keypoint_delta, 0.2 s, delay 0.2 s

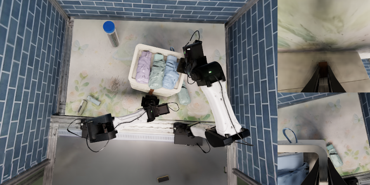R 231 665 216, 8 90 42, 97 3 -24, 16. L 67 869 85, 4 76 65, -99 -5 12, 18. Camera 926, -1 99 11, 100 1 0

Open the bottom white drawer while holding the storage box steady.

R499500502503500498493500500 L491501482501501496492501498
